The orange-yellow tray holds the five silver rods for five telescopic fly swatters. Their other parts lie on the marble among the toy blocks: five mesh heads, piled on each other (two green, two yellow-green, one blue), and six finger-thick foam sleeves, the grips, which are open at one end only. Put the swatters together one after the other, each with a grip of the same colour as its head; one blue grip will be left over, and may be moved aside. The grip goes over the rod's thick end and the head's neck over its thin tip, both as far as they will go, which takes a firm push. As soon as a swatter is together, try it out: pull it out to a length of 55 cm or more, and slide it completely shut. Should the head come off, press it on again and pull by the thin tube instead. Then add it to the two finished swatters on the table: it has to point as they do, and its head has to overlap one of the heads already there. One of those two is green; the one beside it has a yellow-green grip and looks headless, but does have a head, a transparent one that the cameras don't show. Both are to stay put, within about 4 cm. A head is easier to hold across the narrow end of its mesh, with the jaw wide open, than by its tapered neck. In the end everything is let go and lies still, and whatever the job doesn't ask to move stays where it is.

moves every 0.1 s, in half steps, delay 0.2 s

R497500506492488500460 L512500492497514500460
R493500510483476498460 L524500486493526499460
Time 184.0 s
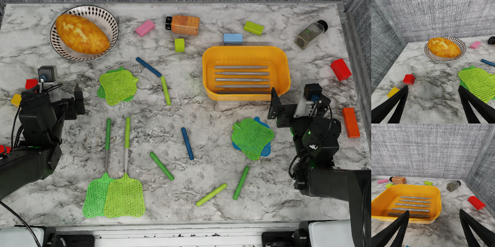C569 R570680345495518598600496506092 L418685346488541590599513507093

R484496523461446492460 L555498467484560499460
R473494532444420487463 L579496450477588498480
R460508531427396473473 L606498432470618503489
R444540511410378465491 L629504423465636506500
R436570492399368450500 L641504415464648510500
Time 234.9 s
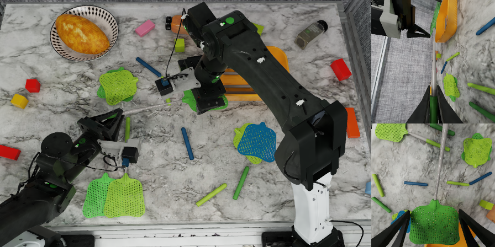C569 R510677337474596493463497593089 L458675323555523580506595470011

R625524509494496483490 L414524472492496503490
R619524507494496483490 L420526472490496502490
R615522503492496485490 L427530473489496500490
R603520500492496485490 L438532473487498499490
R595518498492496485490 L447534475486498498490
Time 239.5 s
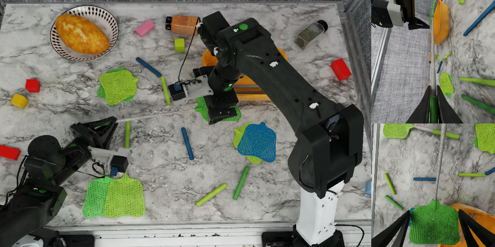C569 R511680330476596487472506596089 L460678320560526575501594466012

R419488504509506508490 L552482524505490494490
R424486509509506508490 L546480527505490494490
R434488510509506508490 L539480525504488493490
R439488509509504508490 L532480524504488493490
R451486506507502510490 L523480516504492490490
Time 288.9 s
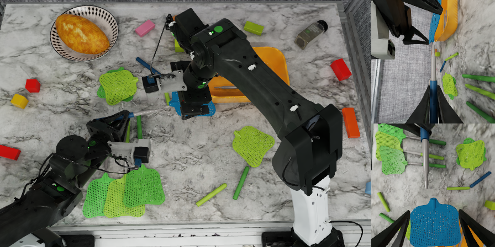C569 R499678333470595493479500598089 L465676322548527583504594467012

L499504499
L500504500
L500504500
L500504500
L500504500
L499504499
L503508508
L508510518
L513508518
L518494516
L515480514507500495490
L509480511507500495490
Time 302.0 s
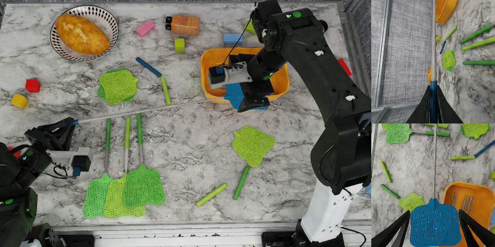C569 R533678338466593490478502597089 L433676317547527584505594467012

R514502508504502496490
R510502507
R503500506
R500500506
R497500506
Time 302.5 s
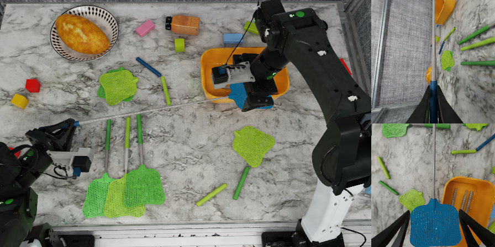C569 R535678339469595492479502598089 L433677317547528584505594466012

R496500504
R496500504
R497500503
hold
hold
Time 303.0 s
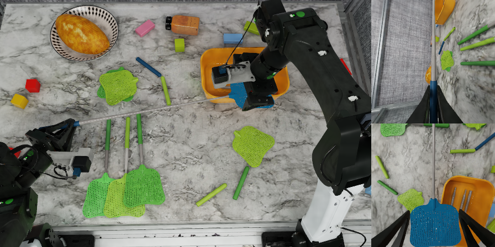C569 R535678339469595492479501598089 L433677317548528583505594466012

hold
R480498495 L514498502
R464498491499498504490 L528498505503504500490
R440496485497498506490 L546498507
R414492478498498511490 L557498506501506496490
R384490466494494519490 L571496506500508494490
R363486460492492523490 L578494507501510493490
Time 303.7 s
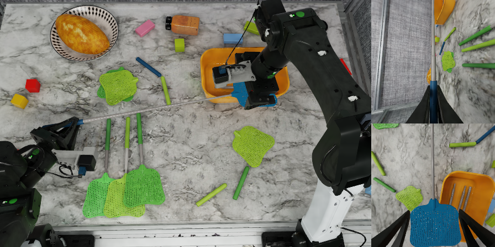C569 R537679340475597495481500598089 L438676318546528584502595468012

R358486459491494524490 L582492508501510493490
R360484463494496524490 L581488510503508494490
R359484467494496524490 L581484513504506496490
R359484473497496524490 L578484515504504496490
R359484476497496524490 L576484518504504496490
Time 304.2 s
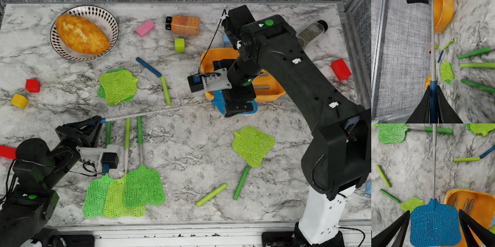C569 R522679334476597493479502598089 L451678320549529582503594465012

R359492476494496524490 L571488517
R365496475492496523490 L567492516
R369496474491496522490 L564492513
R379494475492496523490 L557492512
R386492473492496523490 L553490511
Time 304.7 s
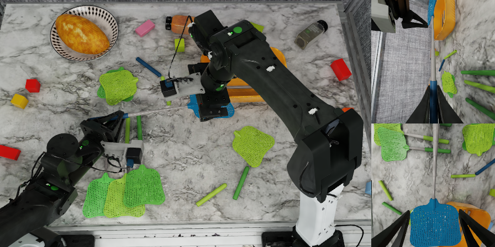C569 R507678332476597494480501598089 L464677323550528582502594466012

R400490470491494524490 L545490504501504496490
R404488468488490527490 L538488500501508493490
R401484460486486533490 L542486490500516492490
R391480450482482537490 L550482484501522490490
R395482452482484537490 L549484483500522492490
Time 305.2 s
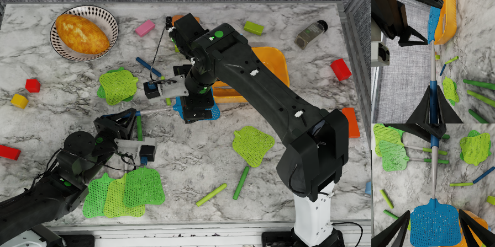C569 R500678330475597495480500598089 L469677324551527582502595467012

R404484457483484536490 L545484484500520492490
R434494474488490525490 L524492495498510493490
R456502492494494516490 L504500504498498496490
R469506498496496510490 L495504509499492499490
R480510506497500506490 L483506512497488500490
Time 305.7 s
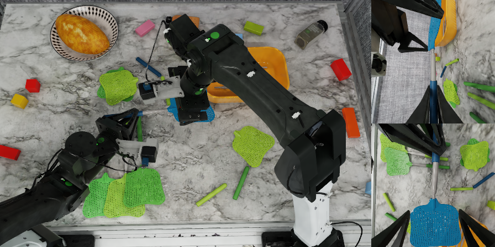C569 R498677329472596493479501598089 L471676324552527581502595468012

R477512504 L485506510497488500490
R477510498496498504490 L488508510497490500490
R477512498496498504490 L490508507496492499490
R479512497494498503490 L490508507496492499490
R479512497494498503490 L492508506496492499490
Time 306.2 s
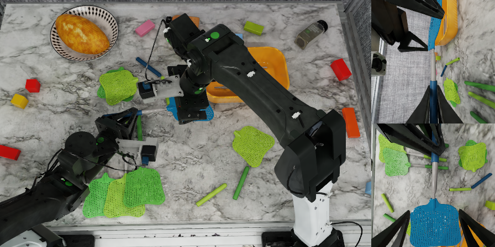C569 R497677330471596495479499598089 L470676324551526582502595468012

R479512497494498503490 L492508506496492499490
R480510495494498503490 L492508506496494499490
R484508494494498503490 L495504506
R488502492
R491498492 L500496503
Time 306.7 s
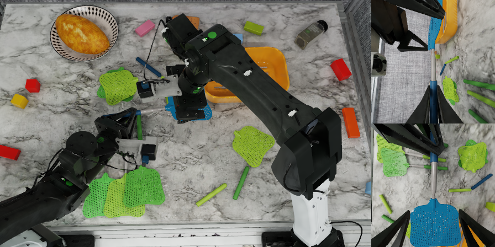C569 R496678331471596494479500598089 L469677325549528583502594467012

R493496493 L501494501
R493496493 L501494501
R493496493 L501494501
R493496493 L501494501
R494496495 L501494501
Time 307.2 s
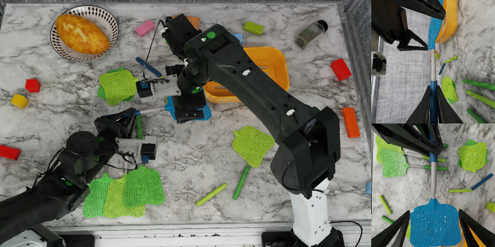C569 R496679331471595494480500598089 L469678325548528583503594466012

R494498495 L503494500
R495498493 L503496500
R495498493 L503496500
R495498493 L503496500
R495498493 L503496500
R472490477493494513490 L524488492503512497490
R446482461490488523490 L543482483503522494490
R426472445484482532490 L563474474505534491490
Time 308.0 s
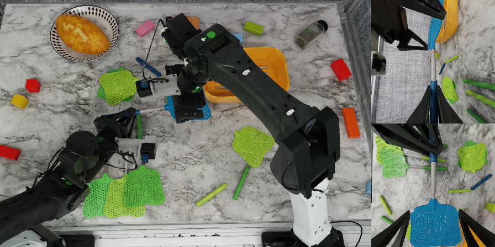C569 R495678331470595494480500598089 L469677325548528583503594466012

R405462429480478539490 L582468462505544488490
R405464431482478540490 L579468464505544488490
R404464436485478540490 L575466466505540488490
R431474460491484530490 L549476480505526491490
R457486482498490517490 L524484495504510496490
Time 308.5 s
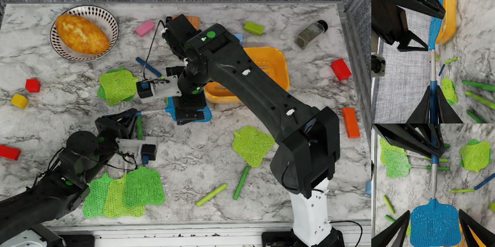C569 R496678329471595491481503598089 L470678324550529582503594465012

R474492492500494511490 L507488501504502498490
R493498505504498504490 L493494507504494501490
R492498503504498504490 L495494506503494500490
R490498502 L496494504
R493500499 L499494504
R494500497 L500496503
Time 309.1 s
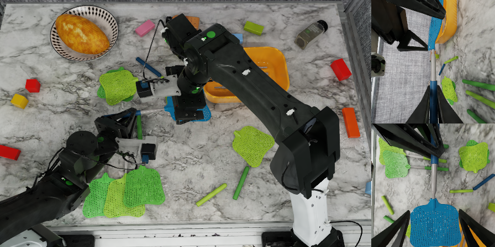C569 R495678330470595493480501598089 L469677325549528583503594466012

R494500497 L501496501
R496500496 L501496501
R496500496 L501496501
R497500494 L503496500
R498500493 L503496500
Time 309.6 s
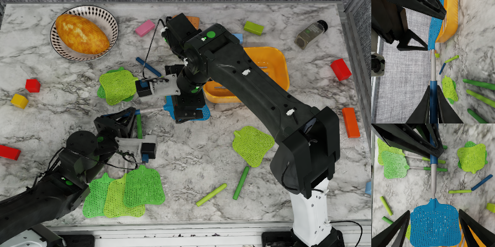C569 R495678331469595494480500598089 L469677325548528583503594466012

R498498493 L503496500
R500498492 L503494500
R500496492 L504494501
R500496492 L504494501
R498494493 L504494501
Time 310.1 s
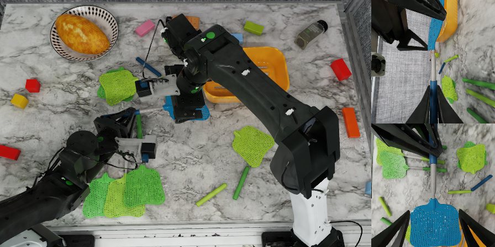C569 R495679331469595494480500598089 L469678325547529583503594466012

R498492493 L503492500
R498492493 L503492500
R497492494500498500514 L503492500
R495494493 L503492500
R484494494 L503492500
R483496501 L497496503
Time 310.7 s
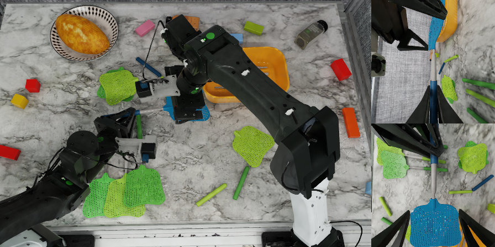C569 R493679329468594492479501598091 L469677325548529583503594466012

R497500524507508493500 L493506502
R500506538510514490500 L492512500
R510518542508516486500 L492512500
R517530543505518483500 L493512499
R524538544504516481500 L494512497
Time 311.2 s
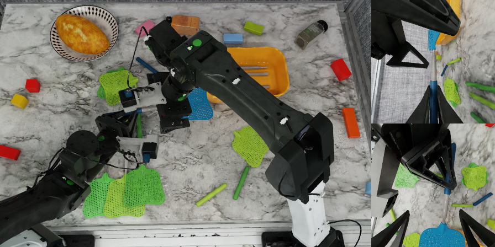C569 R484674323462592489472500596091 L470675325549526583504595468012

R529542548504518481500 L494512497
R532542551505518480500 L494512497
R532542551505518480500 L494512497
R532542551506516481500 L494512497
R532542551506516481500 L496512496
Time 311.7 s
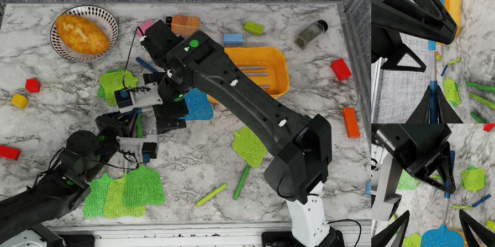C569 R483673322462592488472501596091 L470675325549526583504595468012

R530538544506514481500 L497510497
R528526540508512486500 L499506499
R521510530510508490500
R513500518508504494500
R505498510506502497500
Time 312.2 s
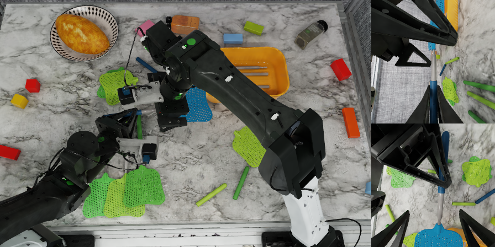C569 R486679327468594490478503597091 L470677325549528583503594466012

R500496503
R499496501
R497496500
R497496497
R497498497
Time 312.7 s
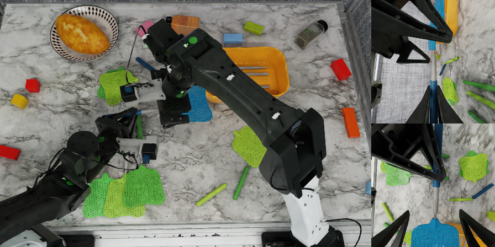C569 R487678328469595493479501598091 L470677325549528583503594466012

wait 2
R490500496499502501460
R480502495499504501460
R474502495500506500460
R469506496500508500460
R474512495499506499460
R483516498497506497477
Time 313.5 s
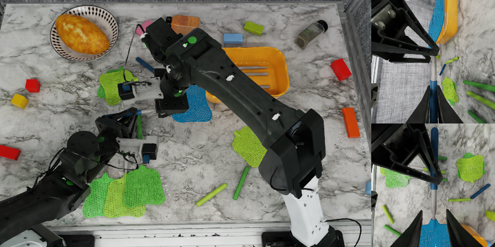C569 R484677328468594495482499598023 L470677325549528583503594466012

R492516500497504497492
R492514500499504499492
R493514499499504499492
R493514499
R493516499
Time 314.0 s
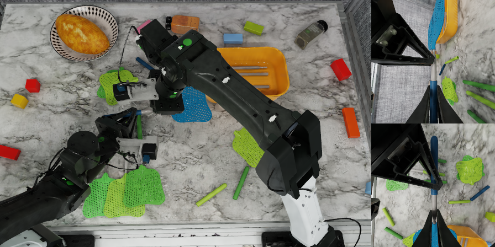C569 R483677328468595495482500598008 L470677325549528583503594466012

R493514499
R494514497
R496512499 L499496501
R497510497 L500494500
R497508497 L501492501
R499506499 L503490500
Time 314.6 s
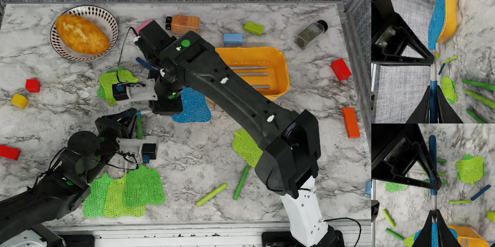C569 R483678328468595495484500599008 L469678325548529583503594465012

R499504499 L503488503
R500504497 L503488503
L503488503
L503488503
L504488501
L503488503
L503488503
L503488503
L504488501
L504488501
R503502497499500499514 L503488503
R503502497499498499512 L503490503
R503502497499498499510 L504490501
